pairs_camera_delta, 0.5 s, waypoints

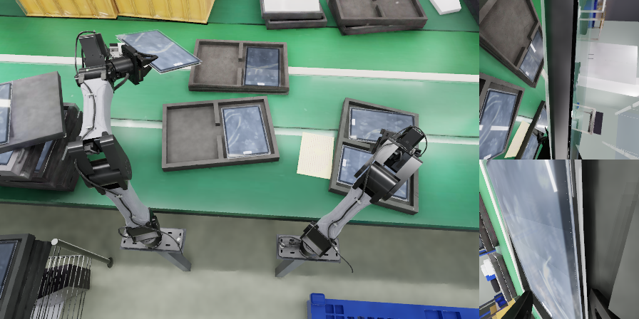R 551 -79 1090, 20 -35 91, -22 89 39, 55. L -271 -317 887, 66 -43 61, 21 -68 -70, 9. Camera 963, 1 -47 -88

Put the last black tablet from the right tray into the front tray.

R: position x=+3 y=-5 z=+15 rotation rx=+2.5 ry=+1.3 rz=-0.9 | L: position x=+0 y=+0 z=+0 grip=-9
